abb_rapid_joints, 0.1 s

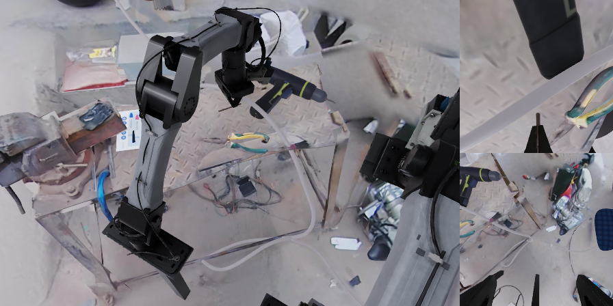R joints -3 68 81 -68 -6 -6, 287 -196 275, 58 8 -81, 9 -100 -3, 85. L joints 2 127 110 -76 4 33, 419 205 66, -5 -7 -100, -51 -85 8, 3. Camera -104 -88 771, 45 27 -85, 51 -86 0
T_ROB_R: MoveAbsJ [-2.7,67.9,81.0,-67.6,-6.0,-5.6], vmax, fine, tool0;
T_ROB_R: g_MoveTo 84.9;
T_ROB_L: MoveAbsJ [2.0,127.1,109.7,-75.7,3.5,33.2], vmax, fine, tool0;
T_ROB_L: g_MoveTo 3.1;

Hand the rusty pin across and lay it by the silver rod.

T_ROB_R: MoveAbsJ [6.6,62.8,70.2,-57.8,-1.3,0.8], vmax, fine, tool0;
T_ROB_R: g_MoveTo 79.7;
T_ROB_L: MoveAbsJ [0.3,124.9,113.9,-77.6,1.7,22.2], vmax, fine, tool0;
T_ROB_L: g_MoveTo 0.0;
